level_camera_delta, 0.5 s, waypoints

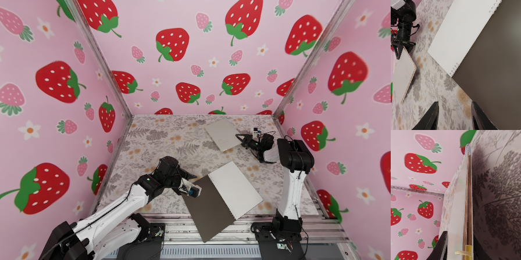R 281 752 563, -75 13 65, 25 96 10, 25. L -13 675 240, 73 65 22, -29 58 -76, 41. Camera 799, 0 77 64, 100 0 0

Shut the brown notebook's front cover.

R500500500500500500475 L457554406521556520499
